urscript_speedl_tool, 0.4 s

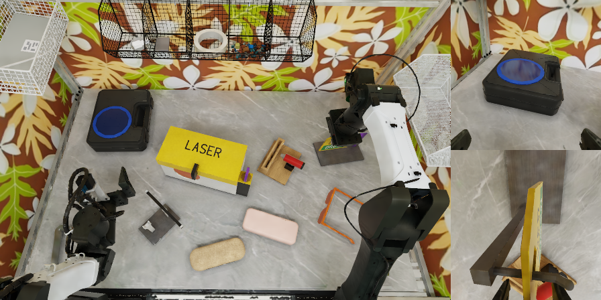R 330 684 395, 2 98 18, 12 17 -98, 38. L -323 698 276, -20 14 97, 97 -9 21, 93. Camera 834, 1 89 46, 100 -1 0

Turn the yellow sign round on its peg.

speedl(in_tool([0.002, 0.002, 0.000, 0.00, 0.00, -0.01]), a=5) # right
rq_move(255) # right
speedl(in_tool([0.000, 0.000, 0.000, 0.00, 0.00, 0.00]), a=5) # left
rq_move(0) # left
